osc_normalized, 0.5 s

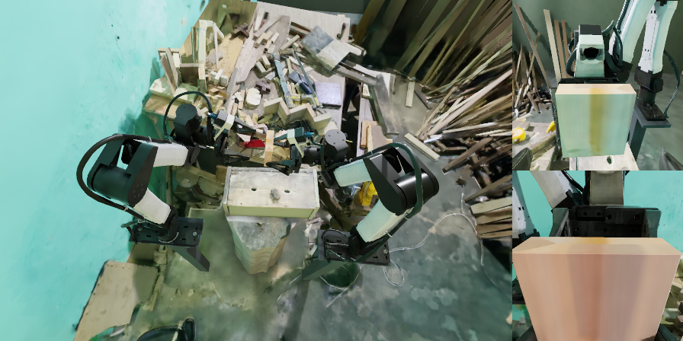R 229 -5 308, -2 100 -1, 100 2 -2, 73. L 233 62 343, -11 -99 0, -99 11 2, 92. Camera -199 13 1020, 45 3 -89, 9 -100 2

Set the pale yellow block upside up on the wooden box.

[-0.002, 0.002, 0.002, 0.000, 0.000, 0.000, -0.30, -0.004, -0.044, 0.013, -0.012, -0.020, 0.017, -1.00]
